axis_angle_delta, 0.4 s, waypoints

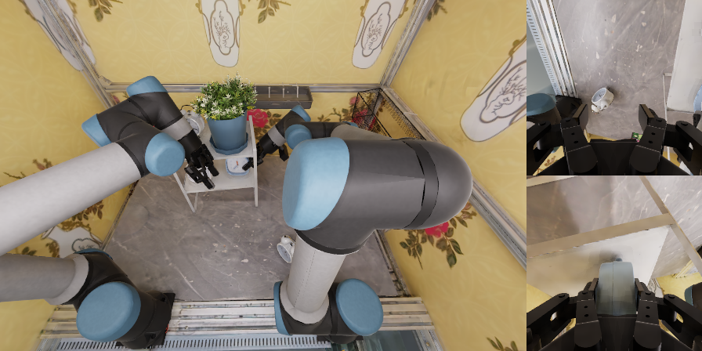R 493 -9 214, -16 71 -69, -97 0 23, 37. L 326 85 326, -24 -42 -88, 97 -2 -25, 59. Camera -65 -63 799, 65 -2 -76, -2 -100 1

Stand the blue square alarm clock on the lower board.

right position: -0.2 0.1 -0.5; rotation: 0.11 0.99 0.02 0.2; gripper: 0.0
left position: 0.0 0.0 0.0; gripper: 5.9
